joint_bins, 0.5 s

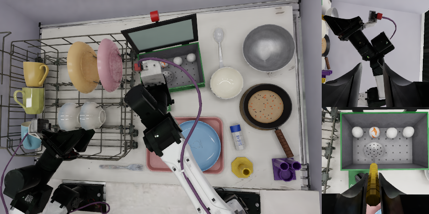R joints 35 101 85 -28 21 19, 412 -73 199, 75 11 -65, 14 -99 0, 16. L joints -22 46 33 15 15 -98, 269 112 339, 80 -60 2, 7 12 99, 33. Camera 288 -206 876, 8 19 -98, 0 -98 -19

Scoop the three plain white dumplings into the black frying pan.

122 144 148 125 124 124 0 128 128 128 128 128 128 94
